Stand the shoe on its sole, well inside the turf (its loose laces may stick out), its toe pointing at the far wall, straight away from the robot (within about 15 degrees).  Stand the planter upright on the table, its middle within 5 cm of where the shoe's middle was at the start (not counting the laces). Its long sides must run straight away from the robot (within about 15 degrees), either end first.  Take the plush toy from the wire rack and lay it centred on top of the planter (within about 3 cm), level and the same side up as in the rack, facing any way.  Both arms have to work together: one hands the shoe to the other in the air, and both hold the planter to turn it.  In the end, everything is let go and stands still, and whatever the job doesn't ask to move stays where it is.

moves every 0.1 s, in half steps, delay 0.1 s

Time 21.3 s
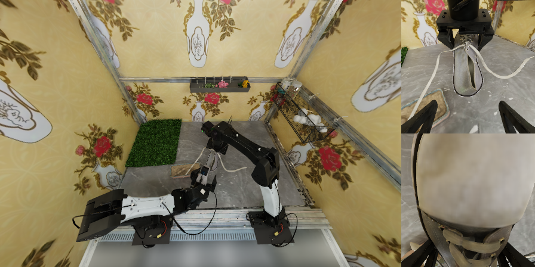C550 R524668355510598519590499456075 L507664319544533583588500453092

R498496501
R497496499
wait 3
L508508512
L514514526
L526524548500498500500
L538522563
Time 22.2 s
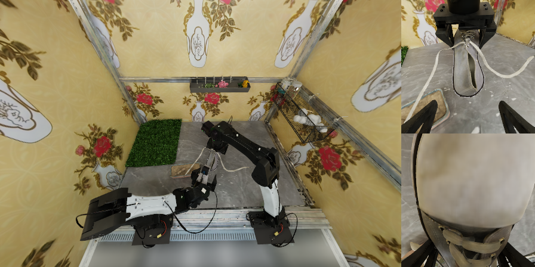C550 R524668355510598519590499456075 L507667321542535584589502454092

L549516569502502492500
L552510566504504491500
L544500550502506489500
L536494534502508489500
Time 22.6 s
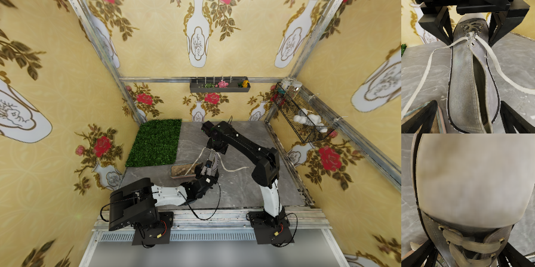C550 R524668355510598519590499456075 L512674332539536585590504457092

L524488515502508492500
L518490505501508494500
L513492501500506496500
L510494501
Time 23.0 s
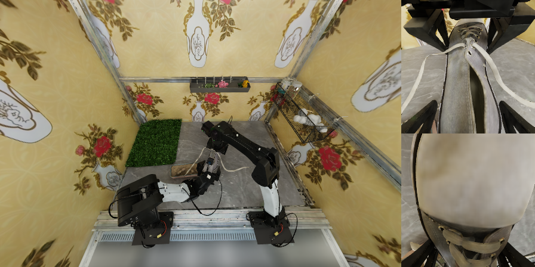C550 R524668355510598519590499456075 L514673335541534585590501456092

L508496502
L508496502
L506496501
L504498502
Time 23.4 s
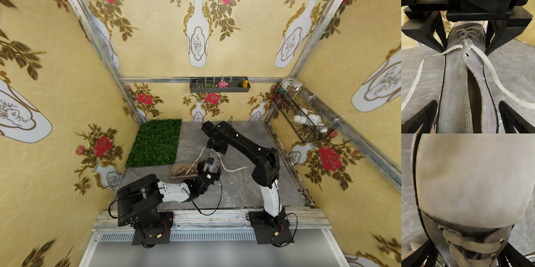C550 R524668355510598519590499456075 L515673335542534584589500455092

hold
hold
hold
hold
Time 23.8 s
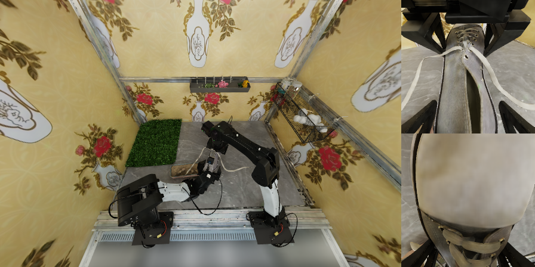C550 R524668355510598519590499456075 L516673335543534583589500454092

hold
L500500500501500502460
L500500500501500502460
L500500500500500500460
L502500499500500500460
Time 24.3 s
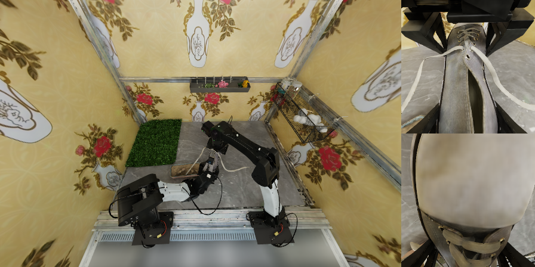C550 R524668355510598519590499456075 L515673335543534584589500455069

L502500499500500500460
L502500499500500500460
R500498500498500501518
R500500500498500501518
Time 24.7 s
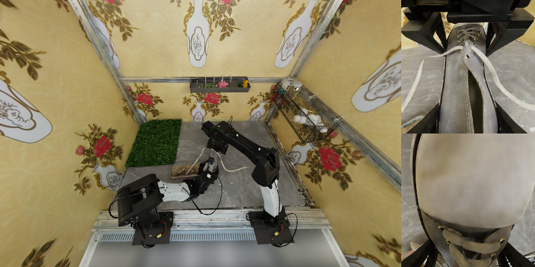C550 R524668355510598519590499456079 L515673335543534584589500454069

R500500500498500501513
R499508498 L503482501506500494490
R499516498 L503468505507498488490
R498516497 L503468505509498487490
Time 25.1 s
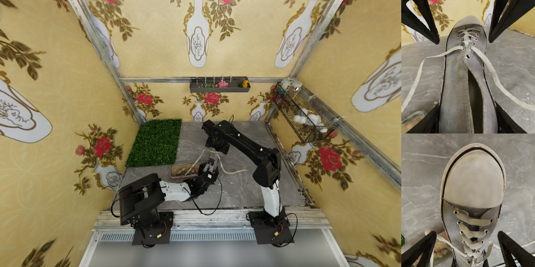C550 R524665355509597521590501456091 L515677335542539582588504453069

R499498498497500499500 L503470505507496488490
R499482498 L503472505507498488490
R501452497501500502500 L499478506505496492490
R503434493503500501500 L498484504504496495490
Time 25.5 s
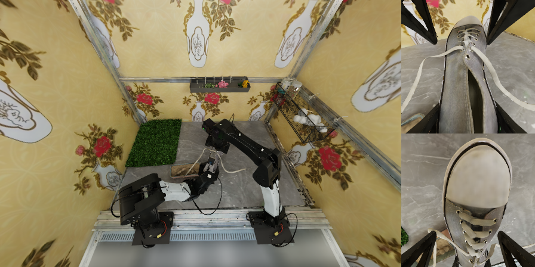C550 R523662356507597523590504456091 L516675335543536583588501453069

R510446489502494496500 L497490502
R517462489502488492500 L496496500
R524486489504480483500
R526488493510472482500
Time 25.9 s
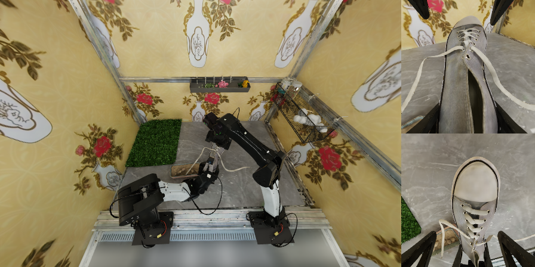C550 R523652356504596526591508458091 L515673336543533584589500455069

R527484497517466482500 L483504506
R523480502523462483500 L468504513497496502490
R514484507526460486500 L427506527494492502490
R508490512526458486500 L394506546490486504490
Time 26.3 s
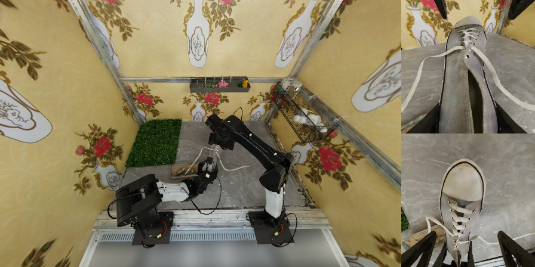C550 R527650353506595531596503473091 L512672337541533585590500456069

R501500509527450490500 L365514556487484506490
R494504509526440495500 L359520557484486508490
R482514502525426503500 L361528551482490509490
R469516501526414507500 L368534546480494510490
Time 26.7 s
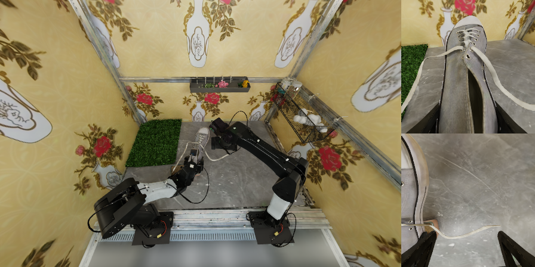C550 R529651351501592540600500497091 L489669348527533590596497472069

R457522496526406512500 L372538544479496511490
R451524498526402514500 L377540545478498510490
R447526498527400516500 L380540546478500507490
R443524496527400516500 L383540547479502504490
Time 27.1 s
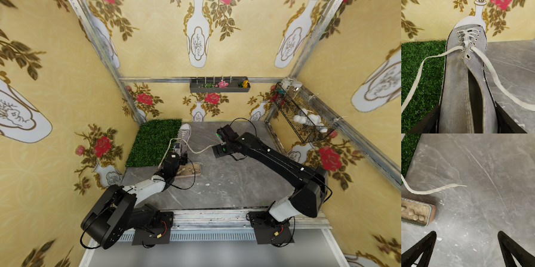C550 R527657347480589542592502538091 L462671359513540591599498487069

R440526491527398516500 L389538552482504502490
R436526486528396518500 L392536562484506501490
R427540478522396519500 L396534567486506500490
R416552468518396521500 L395532570489506498490
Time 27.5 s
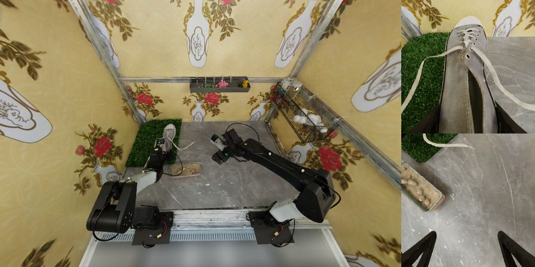C550 R521663344458584534566502575091 L436676367501547588600500499069

R404568464513396520500 L404530566492508498490
R401590461507398519500 L414532562492508498490
R411588462505408516500 L443540548493512497490
R419570462506418517500 L464550540495514496490
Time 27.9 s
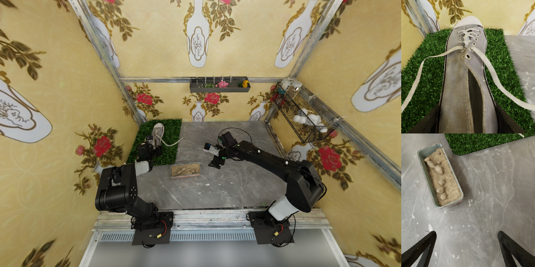C550 R509676340441580509520503598091 L413681377493552585600502507069

R432538472507436519500 L495562525496516493490
R444516483507452519500 L512564519498516494490
R465504489505470516500 L520550516504516495490
R476504492502482511500 L521536518508516495490
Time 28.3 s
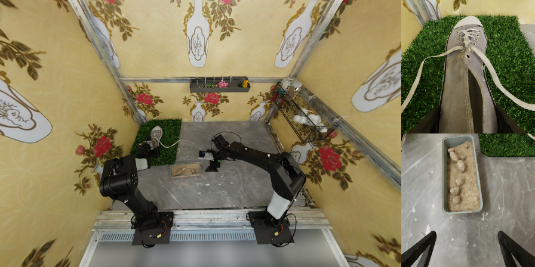C550 R503681337437578497497501600091 L410691378494556583600501507069

R483506492500488507500 L519530514508514495490
R484508494498490508500 L520532509506514494490
R486508493497492507500 L521528503503514493490
R486508493497492507500 L522524500501512494490
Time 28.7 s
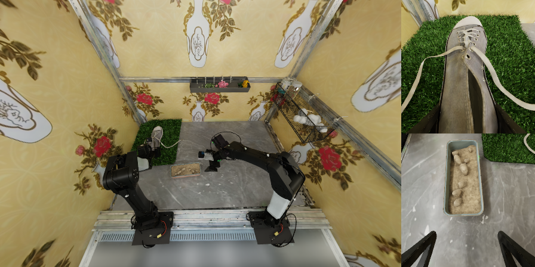C550 R502680336436576496493500600091 L410693380494553584600502506069

R490508495498494504500 L521520499500512493490
R491506496 L521518499500512493490
R494500499 L521520499498512494490
L521522499498512494490
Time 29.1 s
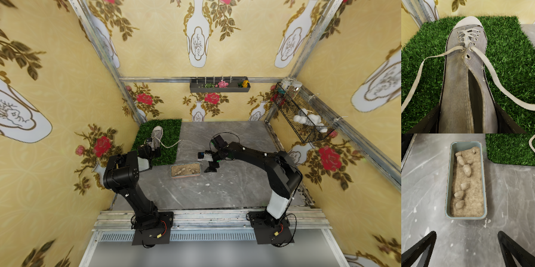C550 R500681336434575493490501599091 L410693381494552585600502505069

L519522497498512494490
L515516498497510495490
L512508497498506497490
L510510496496504498490
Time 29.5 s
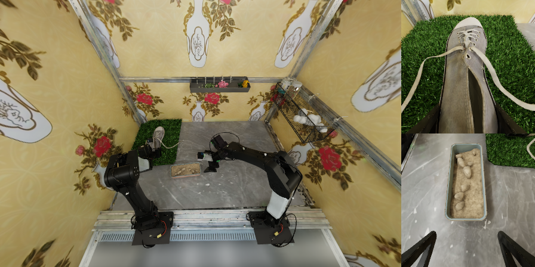C550 R500681336434575493490500599091 L412695381498552586600500502069

L507510496
L502510496
L502508496
L502508496
L502508496
L502508496
L501508494
L501508494
L501508494
L502508496
L501508494
L500508496
L500508496496500498524
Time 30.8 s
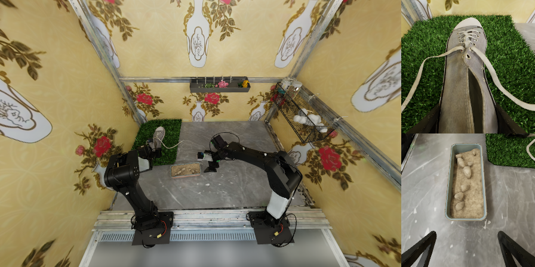C550 R500681336434575493490500599091 L412695381499552586600500501069

L502506496496500498524
L502506496497500499521
L497508495
L492508495
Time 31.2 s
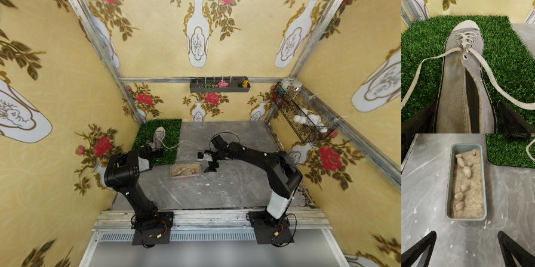C550 R500681336434575493490500599091 L413695381502551586600499499091

L493506497
L494492490
L495476484
L497448450
L499420417
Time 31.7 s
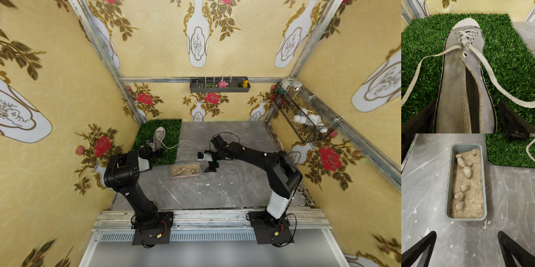C550 R500681336434575493490501599091 L413695379501553585600498499091

L504418402496486493500
L513434406490478488500
L524474418474460474500
L527506423462444463500
